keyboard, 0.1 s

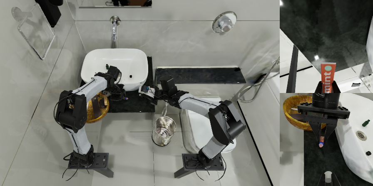R 6 741 480, -83 47 28, 16 -29 94, 10. L -107 808 505, 39 91 10, 24 -20 95, 13. Camera 905, -1 83 56, 100 1 0

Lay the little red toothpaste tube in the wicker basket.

R> a5 f2 w1 x8 L> w1 x13
